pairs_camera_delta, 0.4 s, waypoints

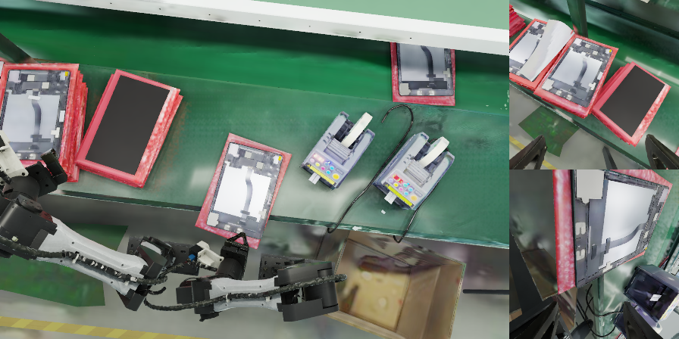R -38 201 1123, 24 -47 85, 14 -85 -51, 62. L -451 -13 849, -27 -53 80, 92 -38 6, 93. Camera 1219, 0 -17 -99

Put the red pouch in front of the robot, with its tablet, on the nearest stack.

R: position x=+18 y=+32 z=+23 rotation rx=+24.6 ry=+0.9 rz=-3.0 grip=-1 | L: position x=+0 y=+0 z=+0 rotation rx=-0.1 ry=+0.0 rz=+0.1
